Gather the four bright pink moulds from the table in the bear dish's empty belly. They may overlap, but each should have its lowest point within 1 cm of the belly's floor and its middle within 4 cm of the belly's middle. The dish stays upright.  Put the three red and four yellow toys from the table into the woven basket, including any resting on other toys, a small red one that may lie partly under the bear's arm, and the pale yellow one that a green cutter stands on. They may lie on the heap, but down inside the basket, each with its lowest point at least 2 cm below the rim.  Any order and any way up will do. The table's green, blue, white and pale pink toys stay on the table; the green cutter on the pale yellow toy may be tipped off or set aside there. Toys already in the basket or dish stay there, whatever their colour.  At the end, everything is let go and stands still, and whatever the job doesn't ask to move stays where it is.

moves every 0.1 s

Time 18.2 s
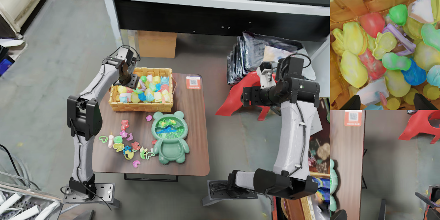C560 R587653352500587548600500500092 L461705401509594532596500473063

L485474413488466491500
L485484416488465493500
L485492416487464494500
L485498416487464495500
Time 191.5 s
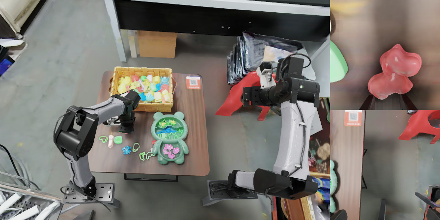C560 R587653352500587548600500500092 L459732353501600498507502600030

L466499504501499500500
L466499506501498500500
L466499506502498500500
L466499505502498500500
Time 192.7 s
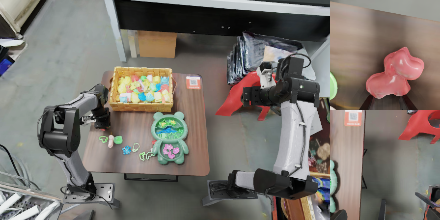C560 R587653352500587548600500500092 L429732358502600497487503599030

L473499500502499500500
L476499499
L479499499
L484499499502502500500
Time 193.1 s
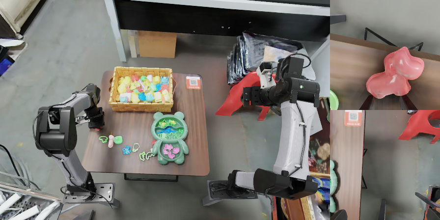C560 R587653352500587548600500500092 L422732358502600497484503599030

L487499499502502500500
L491499499502502500500
L493499499502502500500
L495499499502502500500
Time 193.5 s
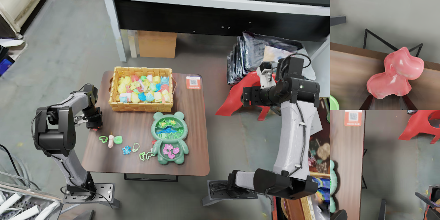C560 R587653352500587548600500500092 L420732358502600497484503599030

L495499499502502500500
L495499499
L496499499
L496499499
L496499499
L496499499
L496499499
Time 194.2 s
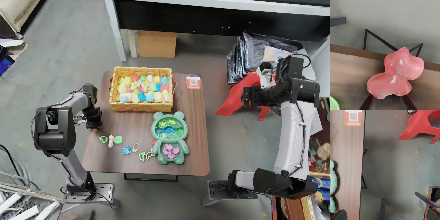C560 R587653352500587548600500500092 L420732358502600497484503599030

L496499499
L497499500
hold
hold
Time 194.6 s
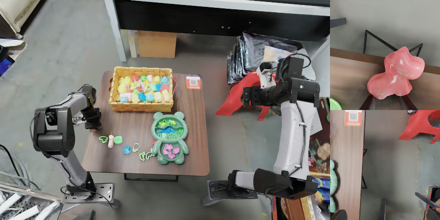C560 R587653352500587548600500500092 L419732357502600498485502599030

L500499501
L500499502
L500499502
L500499502
L500499501
L500499502
L500499501
L500499501
hold
L500499501
L500499501
L500499501
L500499501
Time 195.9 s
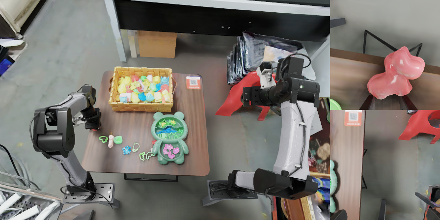C560 R587653352500587548600500500092 L419732357502600498485502599030

L502496501501500500532
L503492502501500500532
L503484502501501500517
L503476502
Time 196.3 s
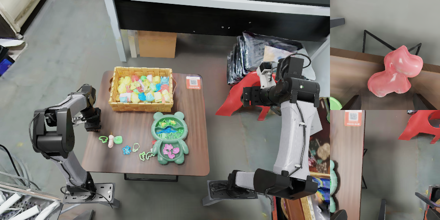C560 R587653352500587548600500500092 L419731357502600499485501599061

L496471503500505500500
L489467505500508500500
L479475506500512500500
L471484503499515500500
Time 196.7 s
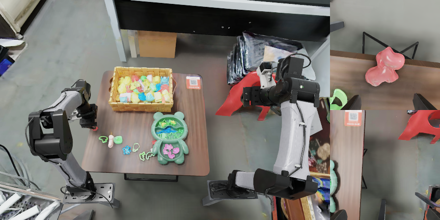C560 R587653352500587548600500500092 L415724359501600501491499600061

L473496502498515500500
L478504503498515500500
L488509504498512500500
L494513505498509500500
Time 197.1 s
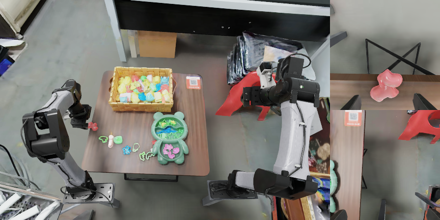C560 R587653352500587548600500500092 L407724358501600500502500600061

L498513506499506499500
L499511506499504499500
L499509506
L500509504
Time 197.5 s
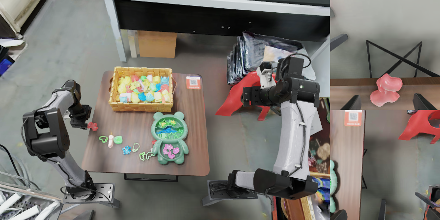C560 R587653352500587548600500500092 L407725359501600500506500600061

L501509504
L501508505
L501508505
L501508504
L501508504
L501507504
L501507504
L501507504
L501508504
L501507504
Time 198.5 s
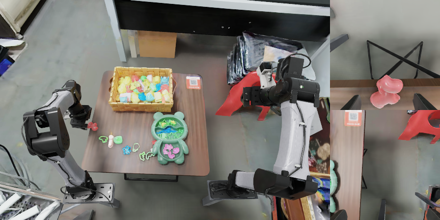C560 R587653352500587548600500500092 L407726359501600499506501600061

L501506504
L501503505
L501503505
L501503505
L501503505
L501503505
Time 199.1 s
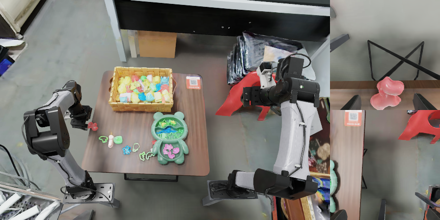C560 R587653352500587548600500500092 L407727359501600498506502600061

L501502505
L501500505
L501498505
L501498504
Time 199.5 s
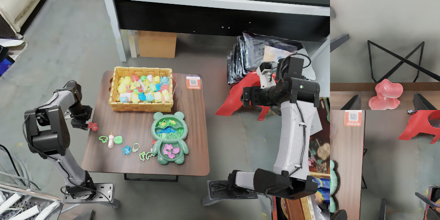C560 R587653352500587548600500500092 L407727359501600498506502600061

L501499503
L501499502
L501499502
L501499502
L501504502
L501509502
L501513501
L502516500
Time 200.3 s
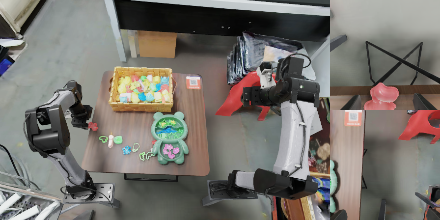C560 R587653352500587548600500500092 L406729361501600500507500600061

L502515497
L503514494
L503511494
L503508494
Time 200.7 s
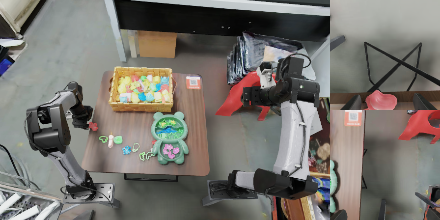C560 R587653352500587548600500500092 L406731362501600501507499600061

L503507493
L503506492
L503506492
L503506492
L503506492
L503506492
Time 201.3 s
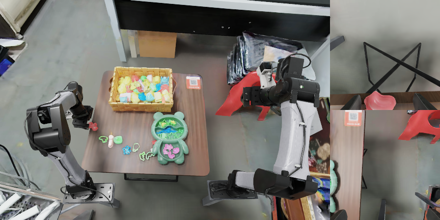C560 R587653352500587548600500500092 L406732362501600501507499600061

L503506492
L503505493
L502503495
L502501498
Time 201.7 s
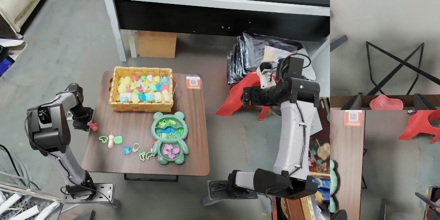C560 R587653352500587548600500500092 L406733360501600499507501600061

hold
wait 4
L502500500500499500495
L503500500500499500495
L502500500500499500494
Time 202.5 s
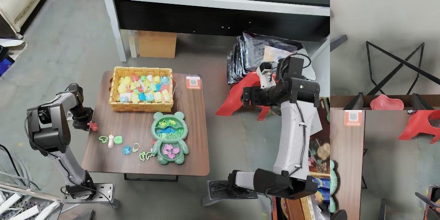C560 R587653352500587548600500500092 L407733360501600499507501600056

L501500499500499500494
L501500500500499500494
L501499500501499500494
L501499500501499500494
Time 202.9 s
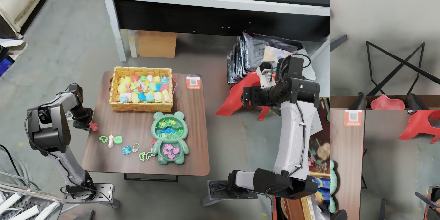C560 R587653352500587548600500500092 L407733360501600499507501600048

L501499500501499500494
L500498501501499500494
L500498502501499500494
L500498502501499500494
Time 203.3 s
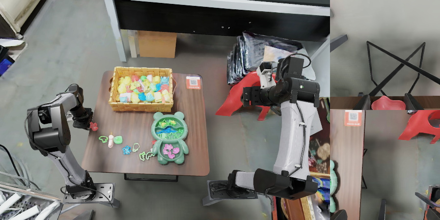C560 R587653352500587548600500500092 L407734359501600498507502600040

L501498502501499500494
L500498502501499500494
L500497502501499500495
L500498502501499500495
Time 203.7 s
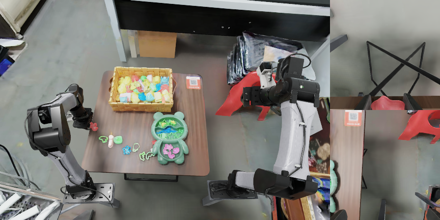C560 R587653352500587548600500500092 L407734359501600498507502600038

L500498502501499500507
L500498502
L500497502
L500498502
L500498502
L500497502
L500498502
L500498502
L500498502
L500497502
L500498502
L500498501
L500494501
L500491502
L500483501
L500476502
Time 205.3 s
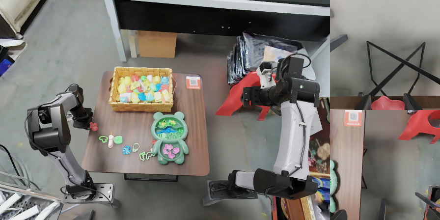C560 R587653352500587548600500500092 L407733359502600498507502600038

L504466502
L508458503
L508454502
L507455500
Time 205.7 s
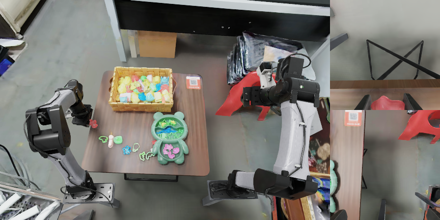C560 R587653352500587548600500500092 L408726361501600499507501600038

L507446500501501500500
L509436501501503500500
L521427510503513499500
L532424516504521499500
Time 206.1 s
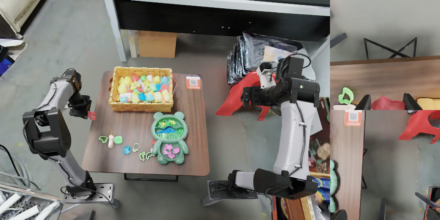C560 R587653352500587548600500500092 L411710366501600503512497599038

L544432521505531499500
L551443523504537500500
L554461526503541501500
L556474530502544502500
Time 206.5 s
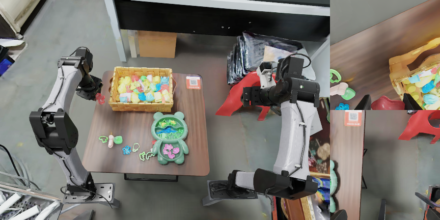C560 R587653352500587548600500500092 L428692379504599514547486587038

L556484533503546504500
L556486536506547505500
L556495538508548507500
L556503539509548508500
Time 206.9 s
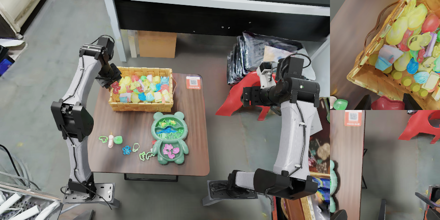C560 R587653352500587548600500500092 L447689394507598520581482555038

L549524535509544509500
L542540532508539509500
L527552523507528508500
L517557525509520505500
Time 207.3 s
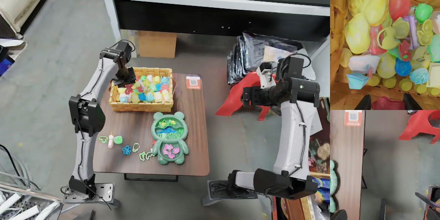C560 R587653352500587548600500500092 L460703400509598518597487523038

L508552520508512504500
L505535522511507501500
L506515524513504500500
L505506521512503500500
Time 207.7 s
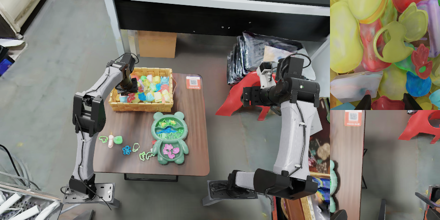C560 R587653352500587548600500500092 L461719401508598518598489517038

L504495518510502500500
L503491515509502501500
L502491512507502501500
L501491510506502502500
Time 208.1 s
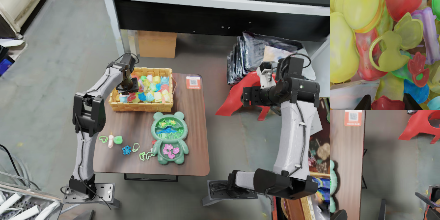C560 R587653352500587548600500500092 L462720403509597521598487516038

L501491508506502502500
L501491508506501502500
L501492508506501502500
L501491508505501501500
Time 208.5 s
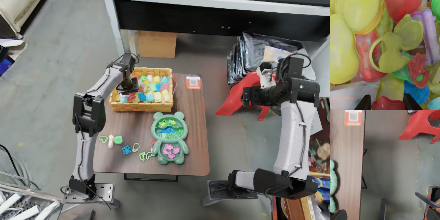C560 R587653352500587548600500500092 L461720403509597521598487516038

L501491507505501501500
L502491507505501501500
L501491507505501501500
L501491507505501501500
L501491507505501501500
L502491507505501501500
L502491507505501501500
L501491507505501501500
L501491506505501501500
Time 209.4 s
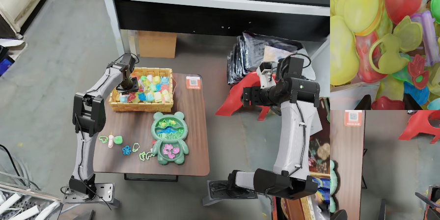C560 R587653352500587548600500500092 L461720403509597522598487515038

L501491506504501501500
L501492505504501501500
L501491505504501501500
L501491505504501501500
L501491505504501501500
L501491505504501501500
L501491505504501501500
L501491505504501501500
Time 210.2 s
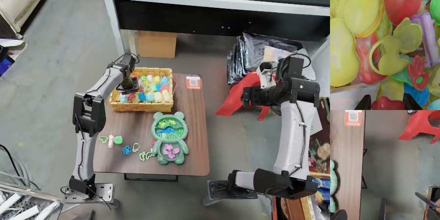C560 R587653352500587548600500500092 L461720404509597523598488515038

L501492504503501501500
L501492503
L501492503
L501492503
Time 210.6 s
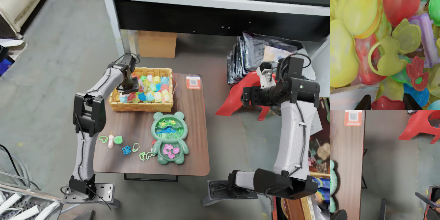C560 R587653352500587548600500500092 L462720404508597524598489514038

L501492503
L500492503502500500514
L501492503502500499509
L501492503
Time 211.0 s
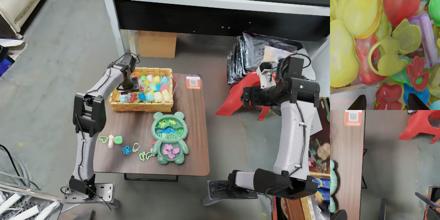C560 R587653352500587548600500500092 L462720404508597524598489514048

L501492503
L501492503
L501492503
L501492503
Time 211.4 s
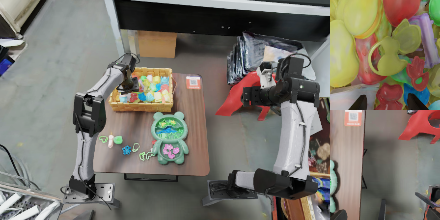C560 R587653352500587548600500500092 L462720404508597524598489514048

L501485503
L501477502
L501460496501503499500
L501449487499506499500
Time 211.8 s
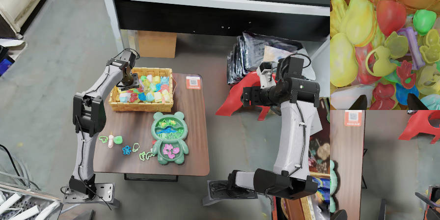C560 R587653352500587548600500500092 L462712407509596528598487513048

L505449461500519496500
L509454439500530493500
L514471420503541490500
L523484422508547487500
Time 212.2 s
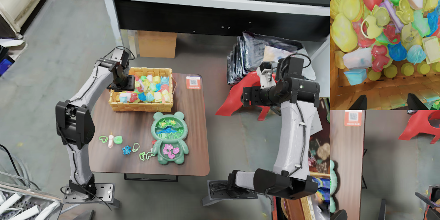C560 R587653352500587548600500500092 L462697388520594527598483486048

L529501426512550485500
L532508431516550483500
L533510433521549481500
L533509434525549480500
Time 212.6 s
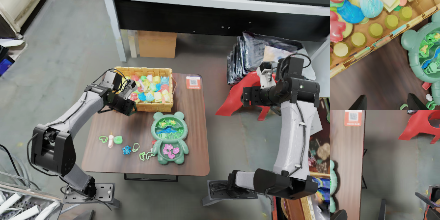C560 R587653352500587548600500500092 L468700362543587523578476442048

L533510435530547479500
L533512436533545479500
L531521442532539480500
L529524450530535481500
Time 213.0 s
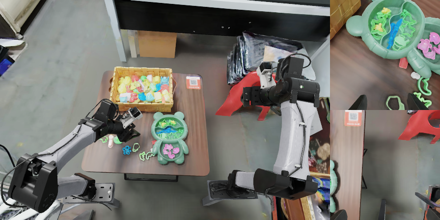C560 R587653352500587548600500500092 L474708339565573522545487411048

L523526470524525484500
L518525485518517487500
L515514497512510490500
L512510500507507492500
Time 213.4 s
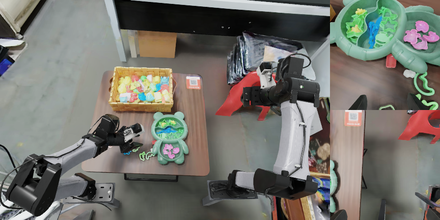C560 R587653352500587548600500500092 L478716334573564523530499405048

L509505498504505494500
L506505494501505495500
L504507491498504496500
L504508490497504497500
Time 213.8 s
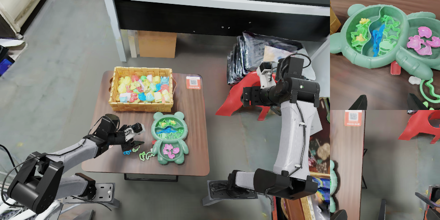C560 R587653352500587548600500500092 L479715336575561526529504404048

L503510489496504498500
L502510489495504498500
L502511488495504498500
L502510488495503498500
L502510489495503498500
L501510489495503498500
L501511488495503498500
L501511488495503498500
L501511488495503499500
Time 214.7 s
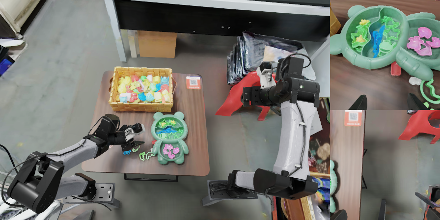C560 R587653352500587548600500500092 L479715336576560526529505404048

L502510489495503499500
L502510489495503498500
L501510489495503498500
L501510489495503498500
L501510489495503499500
L501510489495503499500
L501510489495503499500
L501510489495503499500
L501510489495503498500
L501509490495503499500
L501507492496502499500
